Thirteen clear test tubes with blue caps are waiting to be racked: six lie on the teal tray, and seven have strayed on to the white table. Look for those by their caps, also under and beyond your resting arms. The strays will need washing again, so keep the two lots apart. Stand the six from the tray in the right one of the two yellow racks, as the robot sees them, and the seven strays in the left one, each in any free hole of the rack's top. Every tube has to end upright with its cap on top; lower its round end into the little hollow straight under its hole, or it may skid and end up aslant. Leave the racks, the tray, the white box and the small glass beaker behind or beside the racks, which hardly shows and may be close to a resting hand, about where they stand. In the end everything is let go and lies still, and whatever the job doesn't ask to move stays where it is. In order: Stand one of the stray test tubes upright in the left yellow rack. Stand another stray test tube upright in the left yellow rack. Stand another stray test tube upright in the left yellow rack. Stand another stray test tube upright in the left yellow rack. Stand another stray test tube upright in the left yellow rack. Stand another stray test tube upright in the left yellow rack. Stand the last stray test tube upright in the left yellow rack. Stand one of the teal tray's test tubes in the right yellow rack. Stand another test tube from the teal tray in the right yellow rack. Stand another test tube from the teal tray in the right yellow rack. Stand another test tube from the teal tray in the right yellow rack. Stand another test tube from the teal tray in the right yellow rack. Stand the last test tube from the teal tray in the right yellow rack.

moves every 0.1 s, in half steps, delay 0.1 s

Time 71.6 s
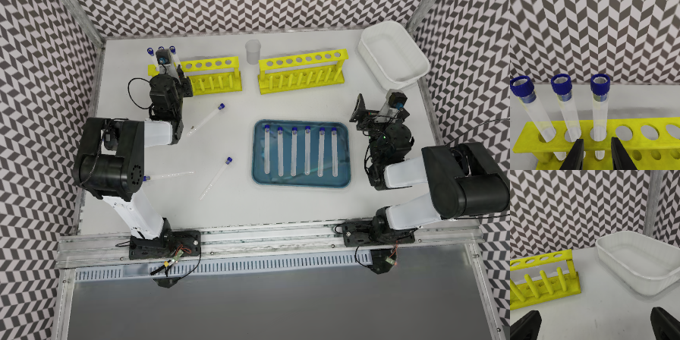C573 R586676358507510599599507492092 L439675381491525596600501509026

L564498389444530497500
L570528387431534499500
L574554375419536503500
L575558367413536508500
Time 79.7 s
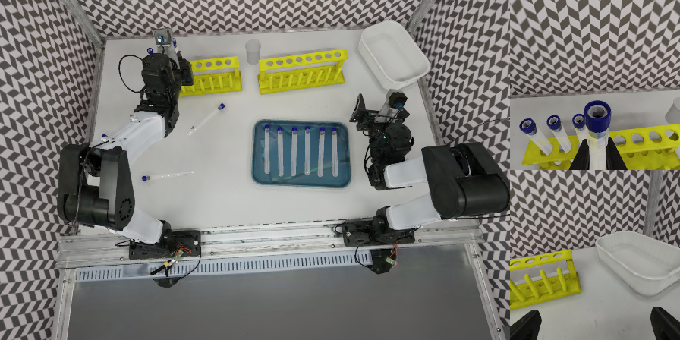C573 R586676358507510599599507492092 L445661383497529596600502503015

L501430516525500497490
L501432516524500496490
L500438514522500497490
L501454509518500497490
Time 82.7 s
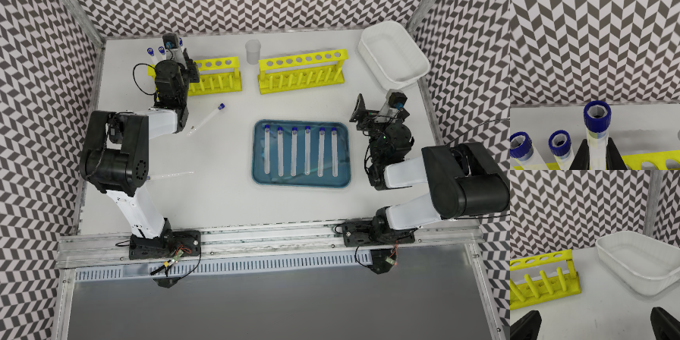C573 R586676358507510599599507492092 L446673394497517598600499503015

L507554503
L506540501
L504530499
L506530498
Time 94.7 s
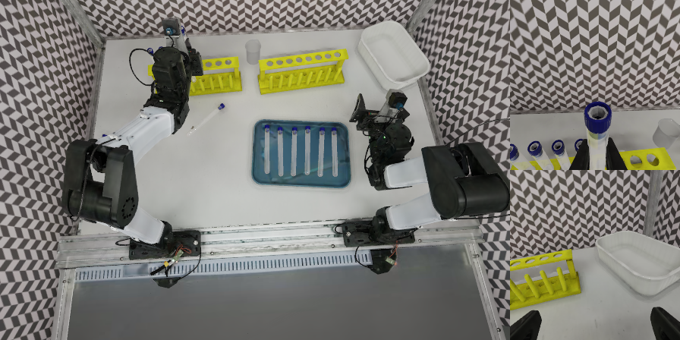C573 R586676358507510599599507492092 L452652386498518598600500503015

hold
L499504498
L499504498
L499506498
L499504498
L499504498
L499504498
L499504498
L499504498
L502506513
L506510530
L511518546
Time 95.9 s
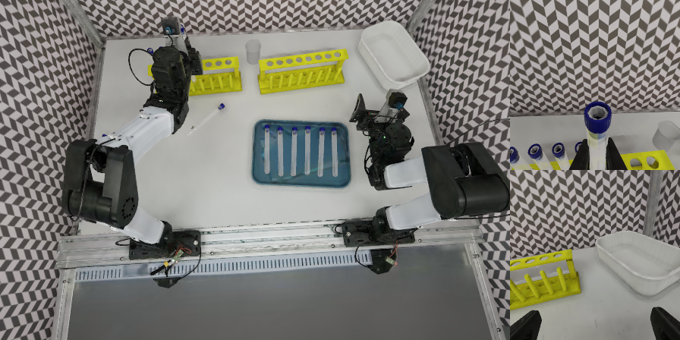C573 R586676358507510599599507492092 L452652387498517598600499503015

L512526560
L509540538
L503544515500500500490
L501546502
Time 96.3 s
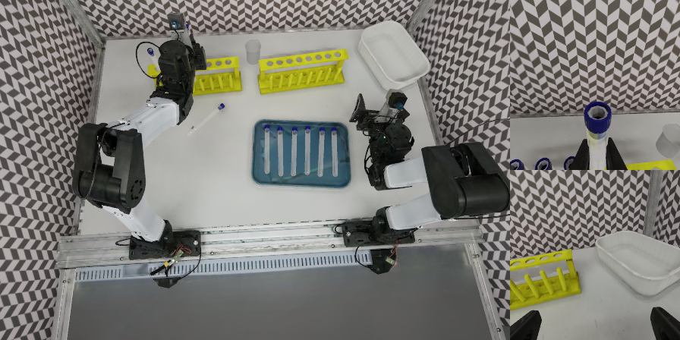C573 R586676358507510599599507492092 L454657393498519598600500503015

L500556500
L501568502
L501576502
L502582499
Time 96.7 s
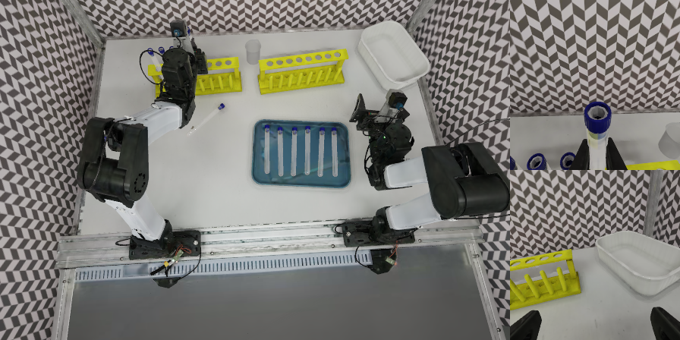C573 R586676358507510599599507492092 L453663393497517598600499503015

L500576500
L500570500
L500564500
L502554506
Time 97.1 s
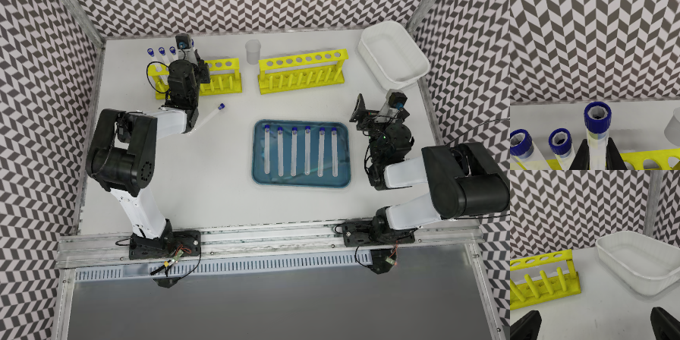C573 R586676358507510599599507492092 L453674393497519598600500503015

L502544510
L504528509
L503514508
L502504506
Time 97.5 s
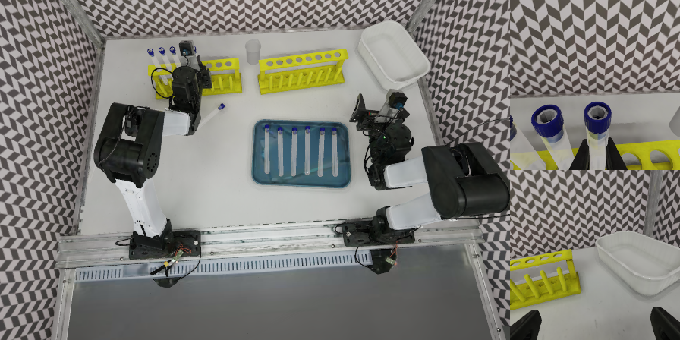C573 R586676358507510599599507492092 L454679394497519598600500503015

L502504503
L502506503
L502506503
L502508503
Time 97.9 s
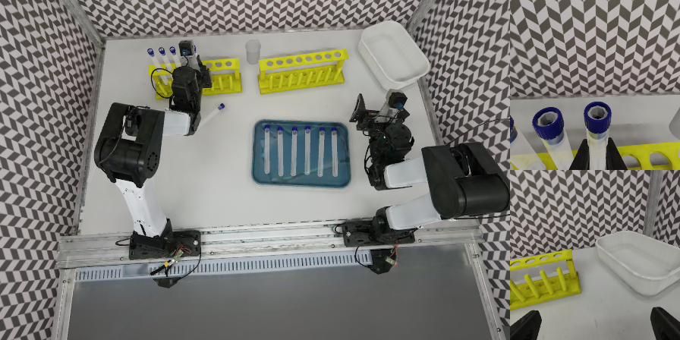C573 R586676358507510599599507492092 L454679394497518598600500503015

L502506503
L501504502
hold
hold
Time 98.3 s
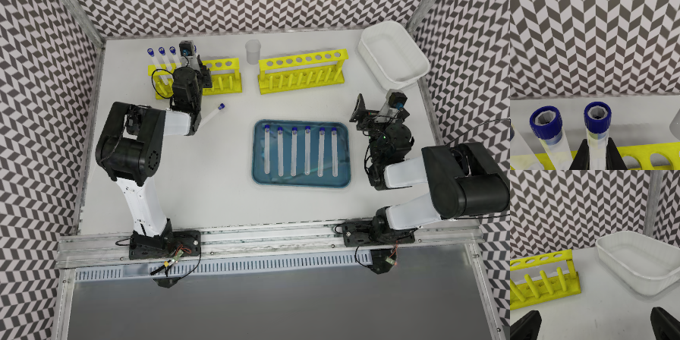C573 R586676358507510599599507492092 L454679395497518598600500503015

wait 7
L501504502498500501514
L501504502498500501511
L502482486500500500509
L505460469503500498500
L508448441497504500500
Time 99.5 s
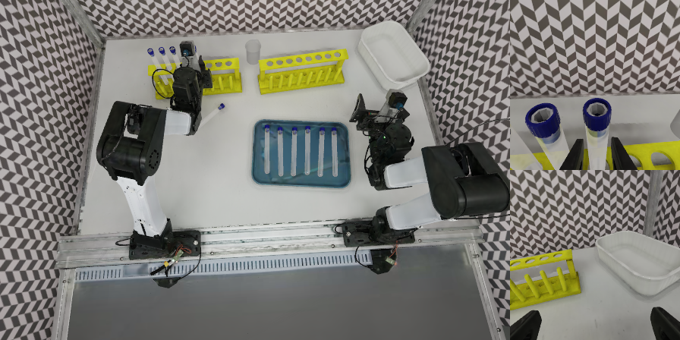C573 R586676358507510599599507492092 L454680394497519598600500503026

L507438417491510501500
L513444420477518506500
L515464434465526510500
L519514443445536519500
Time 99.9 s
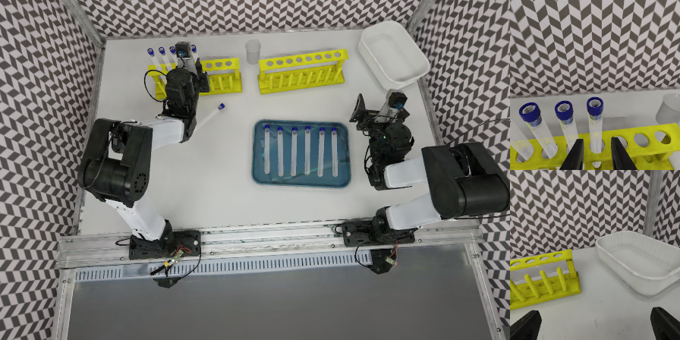C573 R586676358507510599599507492092 L455669384504524597600501496026

L524554444426542527500
L526568440418546533500
L529568426414548538500
L529568416414550545500
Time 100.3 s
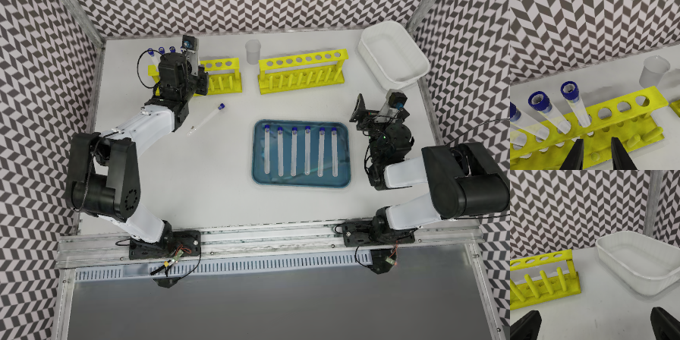C573 R586676358507510599599507492092 L459674381516555582596509475026

L525574410414548551500
L521588407415546557500
L520596400414544562500
L510586403428538560500
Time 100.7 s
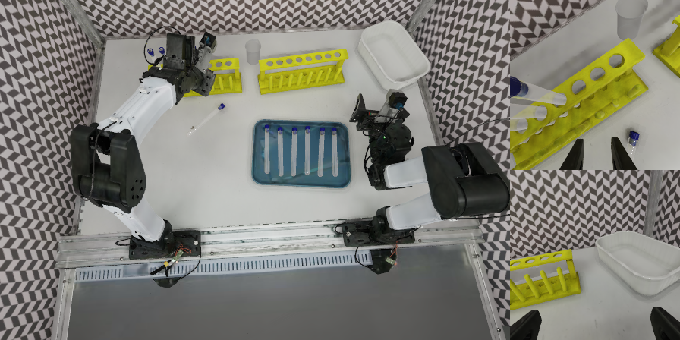C573 R586676358507510599599507492092 L465682374516583554584517449026

L497568412440530557500
L483558424457520543500
L476552438467512533500
L476536456479506522500
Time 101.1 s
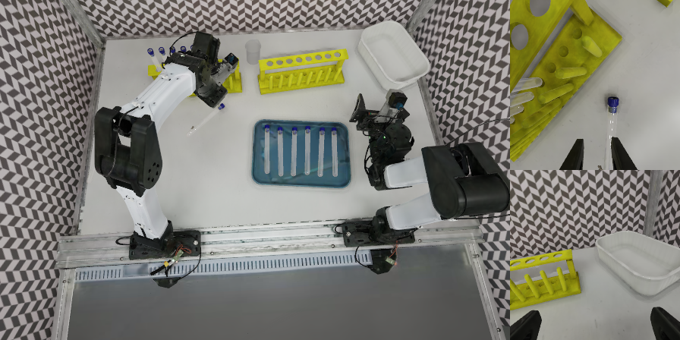C573 R586676358507510599599507492092 L467691366503595532572520434026

L481520469486504515500
L487510475491502511500
L490506478493502507500
L491506480493500507500
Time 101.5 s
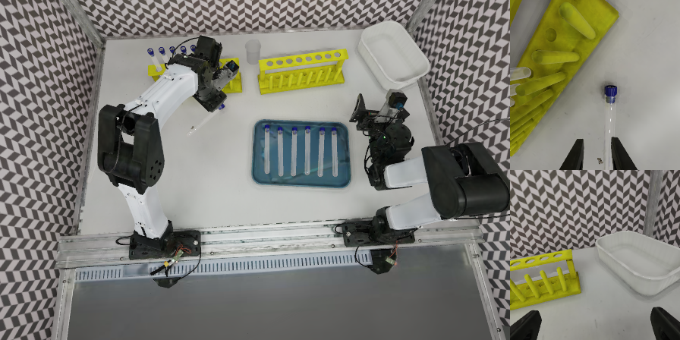C573 R586676358507510599599507492092 L465693365500596529571521432026

L492506479493500507500
L493506480495500506500
L496504483
L495502489
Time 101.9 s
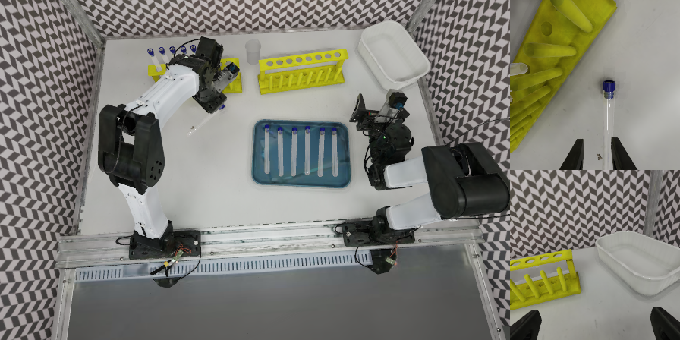C573 R586676358507510599599507492092 L465694363498596527570521432026

L497496495
L498494501
L500492503
L501492502
L501492502
L501494502
L501494502
L500492503
L501492504
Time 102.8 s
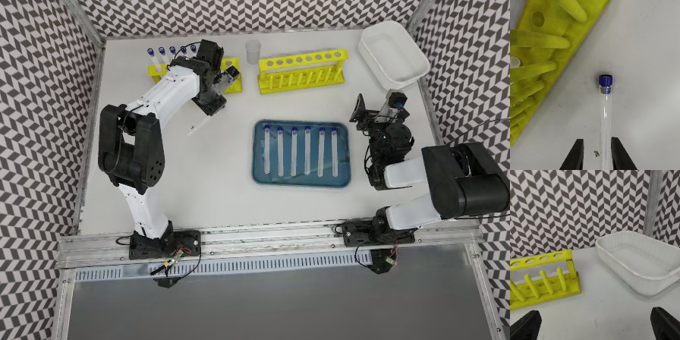C573 R586676358507510599599507492092 L464695362497597526570521431026

L501494504
L500498503
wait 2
L501510502497500500500
L502522503496498501500
L502546503491498501500
L501572504487496502500
L500590503483496504500
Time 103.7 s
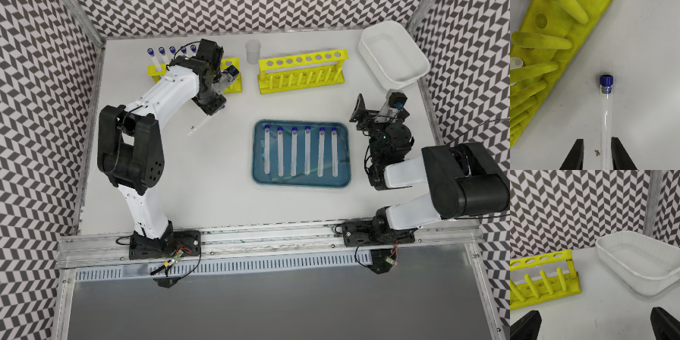C573 R586676358507510599599507492092 L464696362497597526570521431026

L501596502483496504500
L501576502488496504500
L501558502491496501500
L500542500493496500500
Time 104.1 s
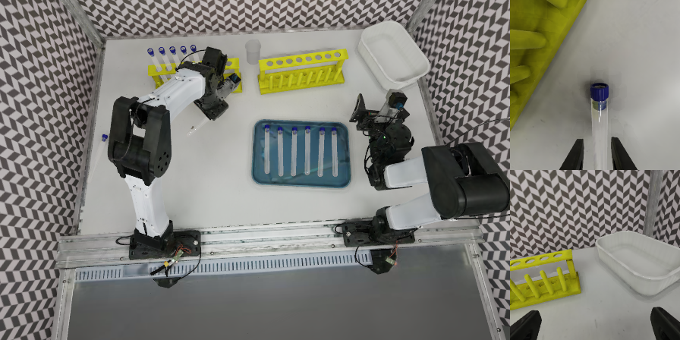C573 R586676358507510599599507492092 L465705362495598520569518430026

L499536498493496500500
L499534496491498501500
L498534497491498501500
L498534497492496503500
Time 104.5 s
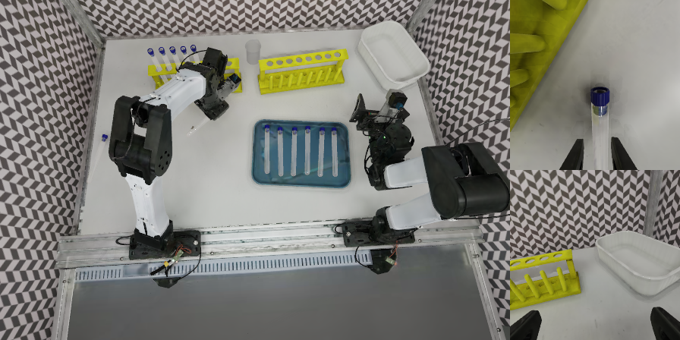C573 R586676358507510599599507492092 L465705362495598520569518430026

L498532497492496503500
L499524498494498502500
L501510502
hold
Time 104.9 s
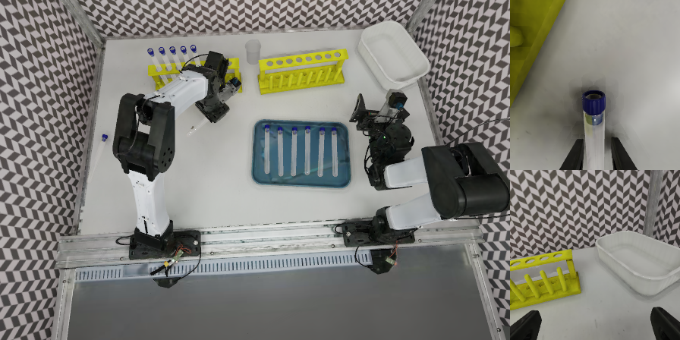C573 R586676358507510599599507492092 L464709361494598517570516430026

hold
hold
hold
hold
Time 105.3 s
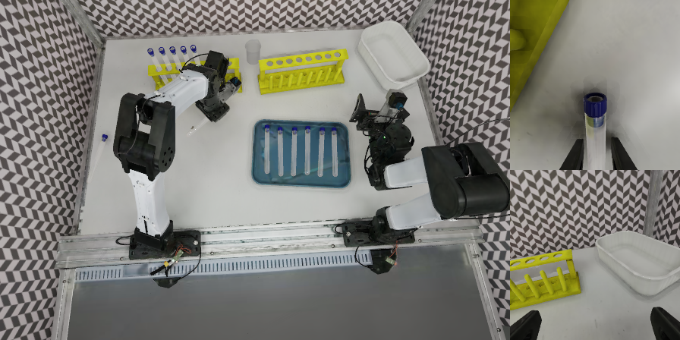C573 R586676358507510599599507492092 L465709362494598517570516430026

hold
L499502498500498500475
L499502498500500500475
L499500498500500500486
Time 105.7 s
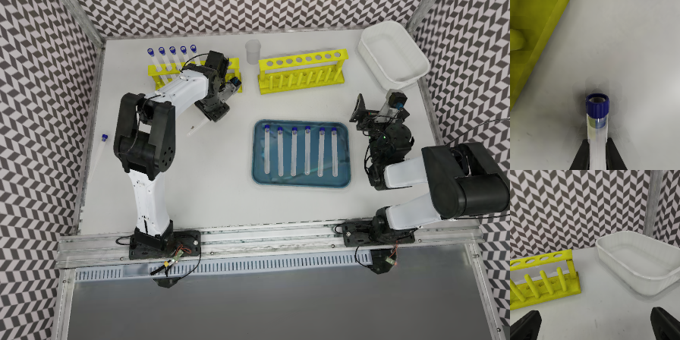C573 R586676358507510599599507492092 L465709362494598517570516430015

L500500500500500500486
L500480500502500499486
L500458503505498497490
L499416513515494487490
L500376524528490478490
L499342540552482459490
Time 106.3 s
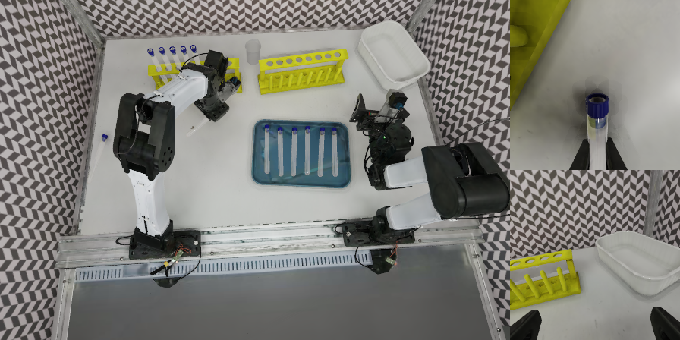C573 R586676358507510599599507492092 L464706362496598518572516432015

L498324550571476445490
L497336541583472437490
L496350539587470436490
L499354537593470437490
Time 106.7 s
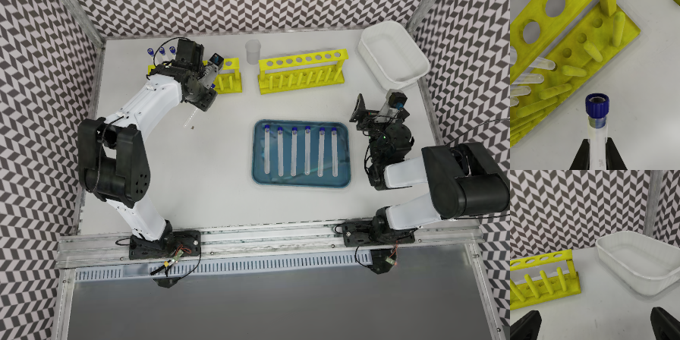C573 R586676358507510599599507492092 L460685365512586549585516451015

L499342540600468440490
L499330537606468445490
L497318534611466446490
L491324526612462454490
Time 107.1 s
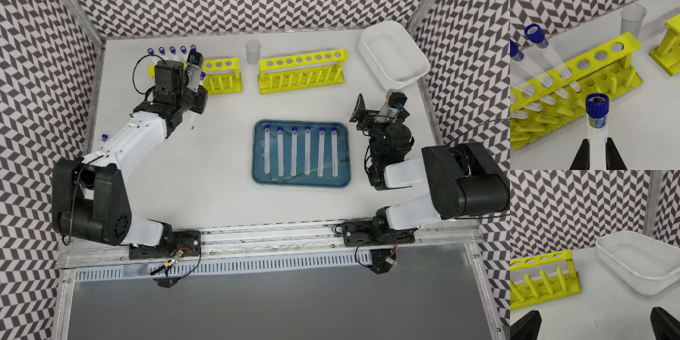C573 R586676358507510599599507492092 L458673366518557580595510471015

L483332517609458458490
L479342508604458464490
L470346499600456469490
L471366508587458478490
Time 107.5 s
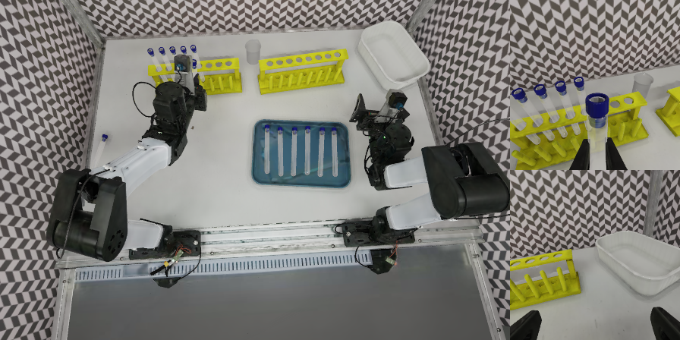C573 R586676358507510599599507492092 L457661368507518598600503492015

L476396514570462485490
L482434520546470492490
L487458519528480498490
L492454513520488498490
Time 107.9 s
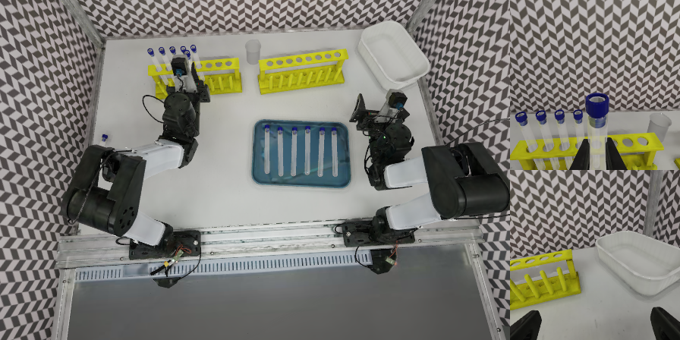C573 R586676358507510599599507492092 L455658372493501600600501507015

L496448505519492499490
L499450498519496499490
L500454497516498499490
L502458496514498500490
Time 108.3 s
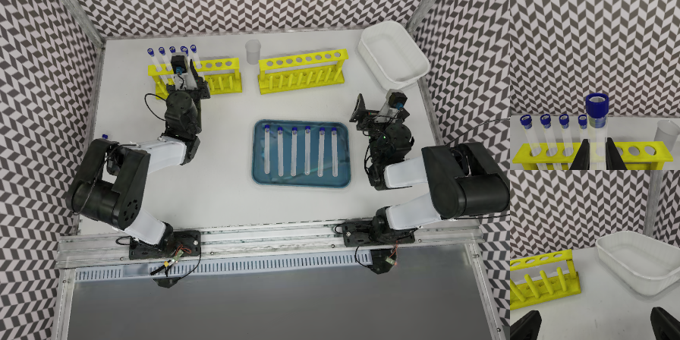C573 R586676358507510599599507492092 L454657373490498600600500510015

L502460496514498500490
L502462496513500501490
L502468496510500500490
L500478497507500500490
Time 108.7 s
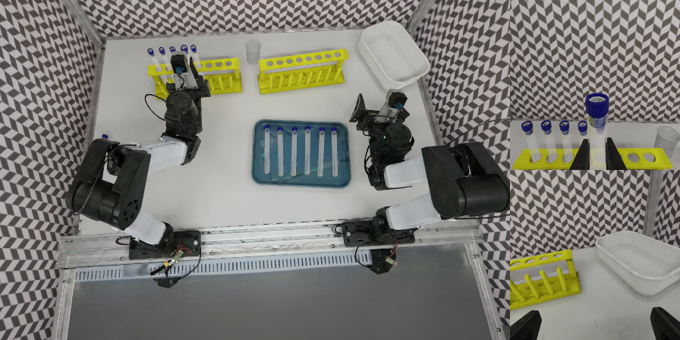C573 R586676358507510599599507492092 L455654373490494599599500510015

L500484497
L500488497
L499492498
L499494498
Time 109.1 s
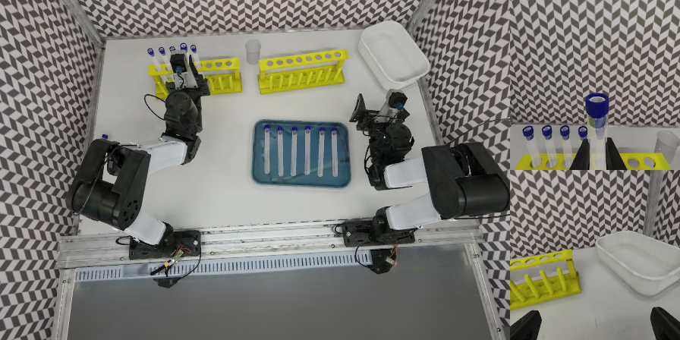C573 R586676358507510599599507492092 L455652373490492599599500510015

hold
hold
hold
L500504500
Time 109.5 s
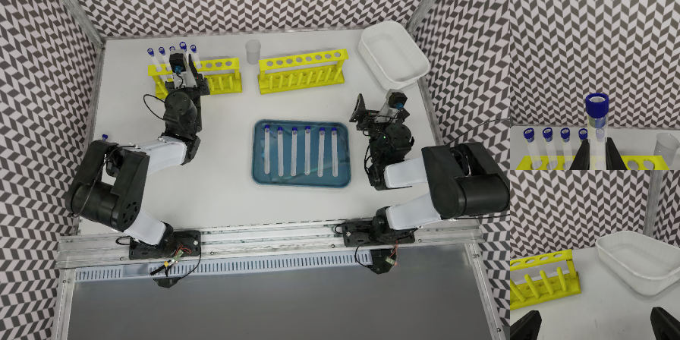C573 R586676358507510599599507492092 L455651373490491599599499510015

L500504500
hold
L500504500
L500504500
hold
L505504514
L511506529
L517508549
L522524563494500502490
L524536569490500502490
L524538569490500502490
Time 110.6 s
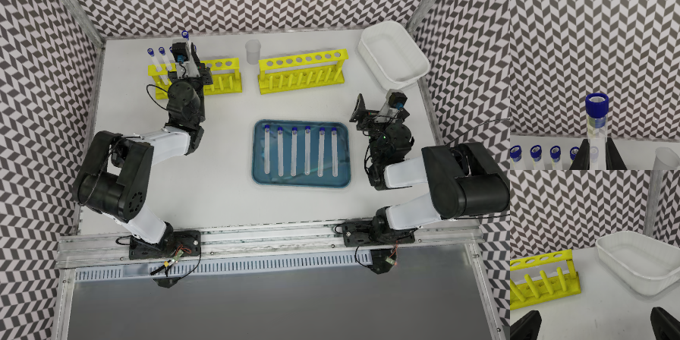C573 R586676358507510599599507492092 L457648381490488599599498510015

L524538569490500502490
L524542569490500502490
L520554559488500504490
L516562547488500504490
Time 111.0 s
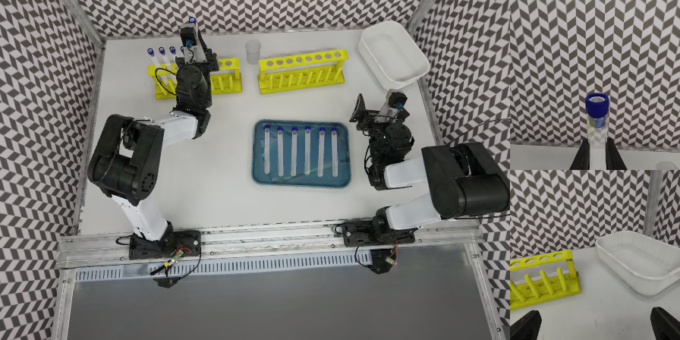C573 R586676358507510599599507492092 L461649391490488599599498510015

L507576524488500504490
L500584507488500504490
L498584501492500503490
L496584498494500502490
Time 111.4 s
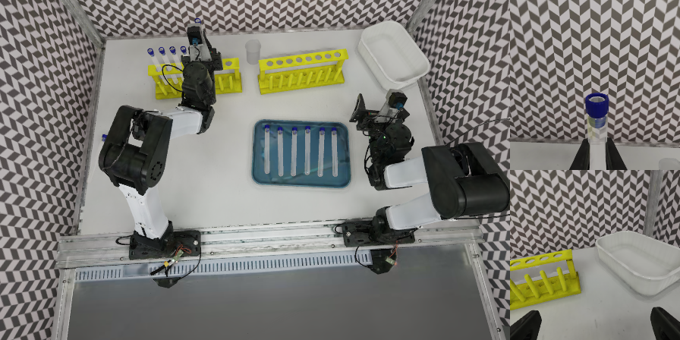C573 R586676358507510599599507492092 L462656394490491599599499510015

L496588498
L496590498
L498586497
L498584497
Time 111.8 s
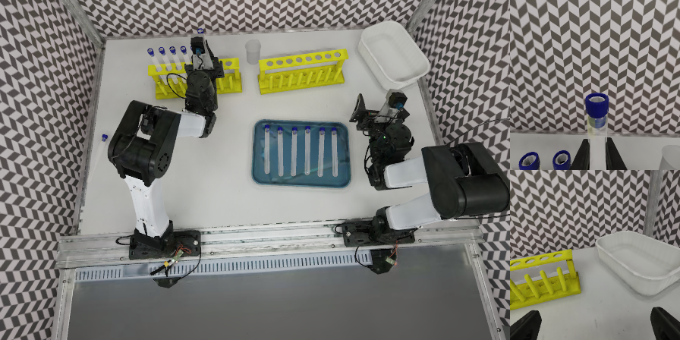C573 R586676358507510599599507492092 L462665394490492599599500510015

L497582495
L495580496
L497572500
L498564504
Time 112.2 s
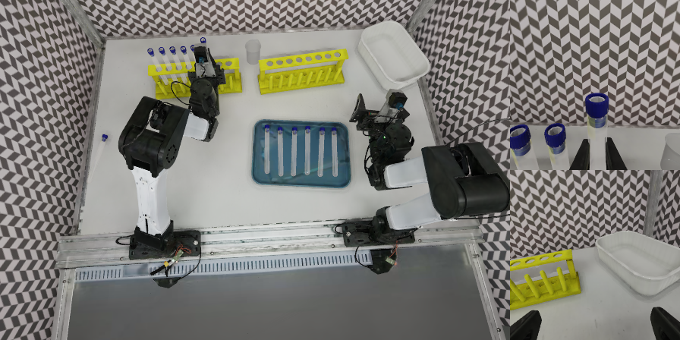C573 R586676358507510599599507492092 L462673394490492599599500510015

L498548504
L498532501
L497520502
L498520501
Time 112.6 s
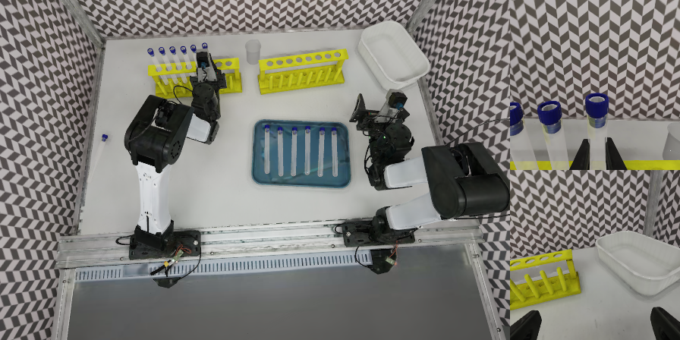C573 R586676358507510599599507492092 L462676395490493599599500510015

L498522501
L498524501
L498522501
L498518501
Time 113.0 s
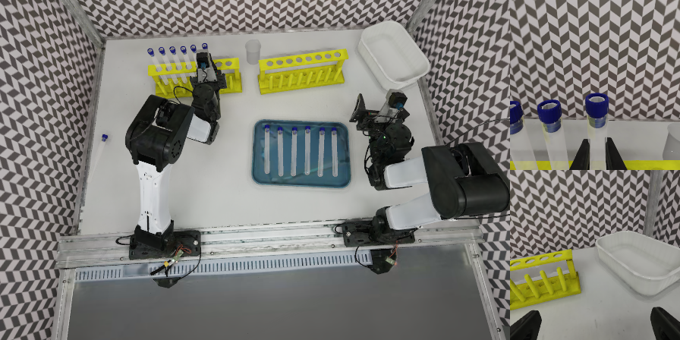C573 R586676358507510599599507492092 L462678395490493599599500510015

L498508501
L498504501
L498504501
hold
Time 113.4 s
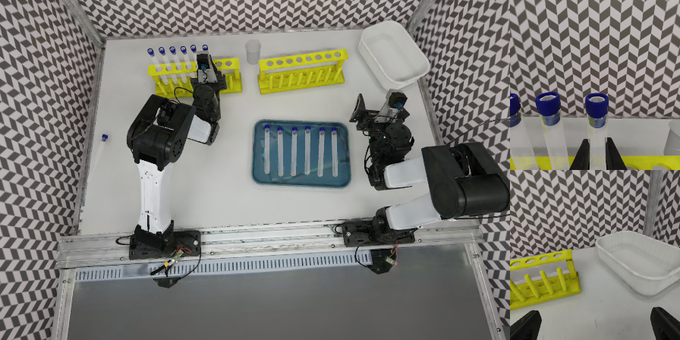C573 R586676358507510599599507492092 L462679395490493599599500510015

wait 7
L500504500500500500514
L500504500500500500511
L501482484502500499509
L504456471505500497500
L492446440498502497500
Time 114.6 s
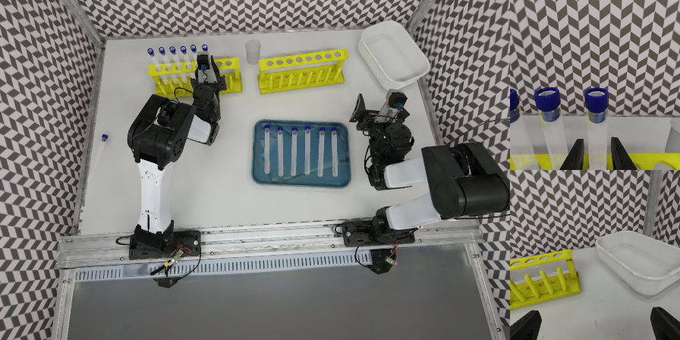C573 R586676358507510599599507492092 L462681394490495599599501510025

L477432418492502496500
L450440408478504496500
L431460412463506496500
L410498424446508499500
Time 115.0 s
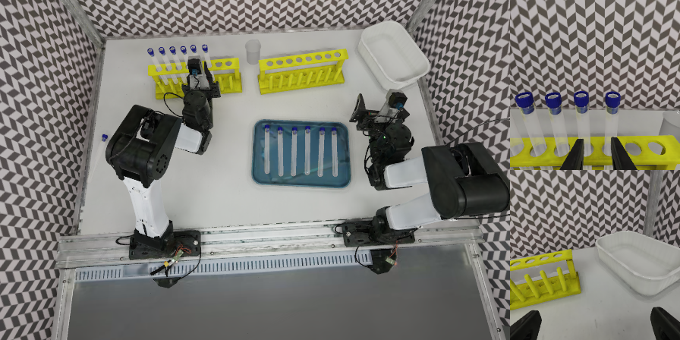C573 R586676358507510599599507492092 L456671381492502600600500508025

L400528431434508500500
L406550432426512503500
L414566426419516503500
L415578418412518503500
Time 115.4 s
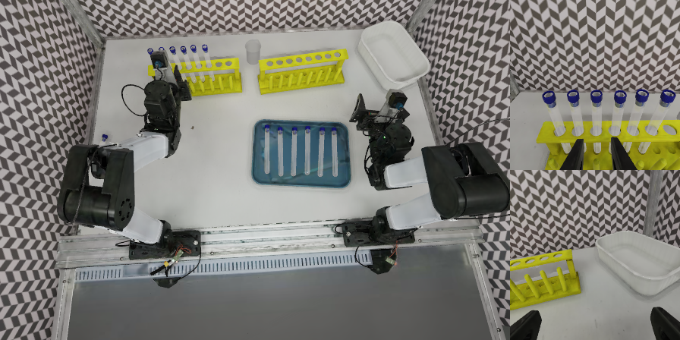C573 R586676358507510599599507492092 L436669373491528596600501509025

L415572413412520503500
L410564407410520504500
L410562397410522504500
L404560387404522506500
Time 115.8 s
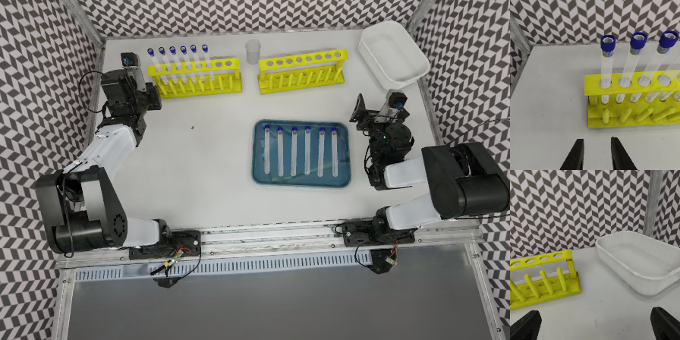C573 R586676358507510599599507492092 L416676364492562578600505507025

L396566380399522505500
L390576372393522504500
L391576362390522504500
L406562363397522503500
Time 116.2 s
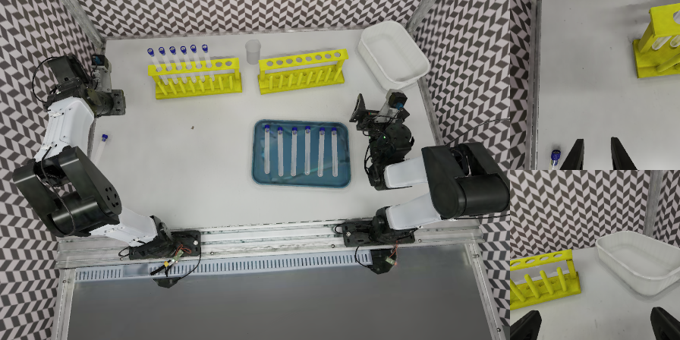C573 R586676358507510599599507492092 L393683353492589544600509501025

L417546370404520506500
L437536383419518506500
L448530397430516505500
L471530413445512502500
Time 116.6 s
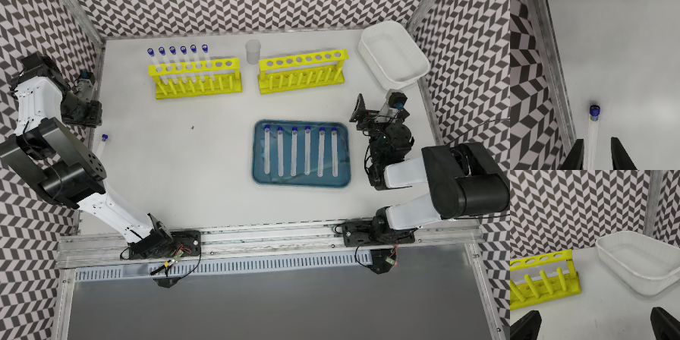C573 R586676358507510599599507492092 L378690340491599508599510492025

L487530429457510501500
L500518448470508499500
L505506462480506499500
L507498471486506498500
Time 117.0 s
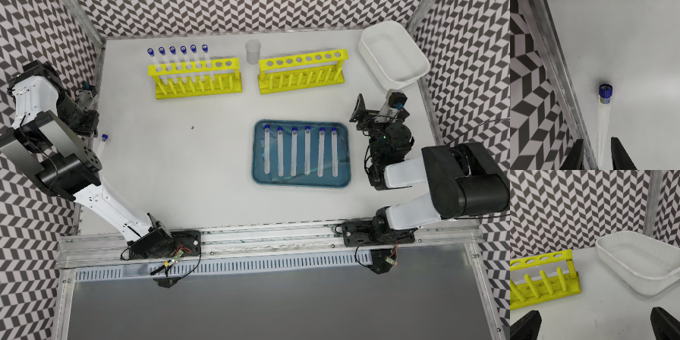C573 R586676358507510599599507492092 L375695335490599496599509489025

L506496474487504499500
L507496475489504498500
L507496475489504498500
L508496480492504499500
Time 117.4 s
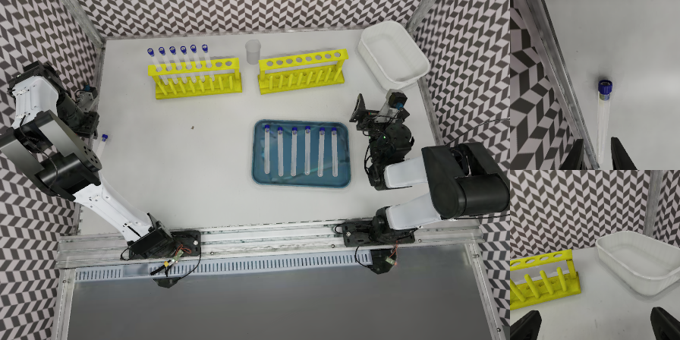C573 R586676358507510599599507492092 L376695333490599494599509487025

L505496487494502499500
L503496490
L502496496
hold
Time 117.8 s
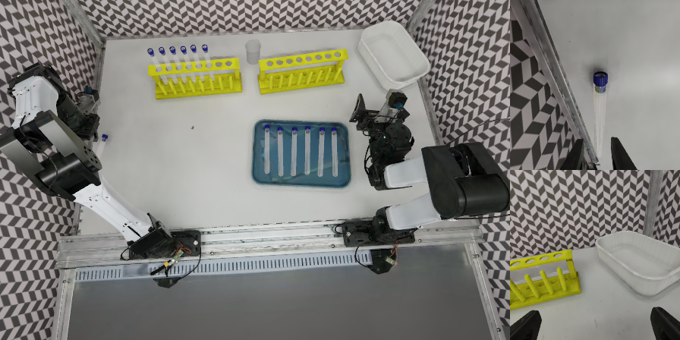C573 R586676358507510599599507492092 L376695332491599491599508486025

hold
hold
hold
L500508500500500500517
L500518500496500498517
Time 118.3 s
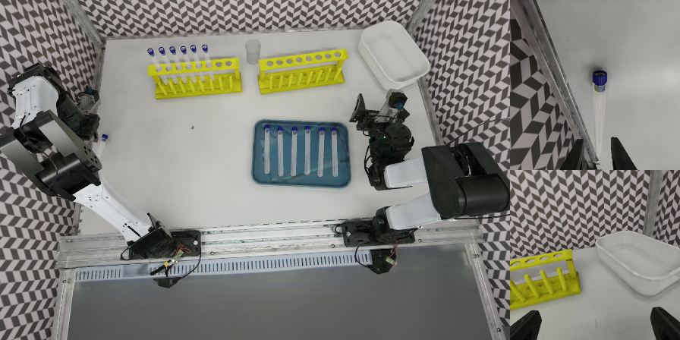C573 R586676358507510599599507492092 L376695332491599491599508486032

L498542501494500495510
L500566503490502492500
L498582504487502492500
L500584503487502492500
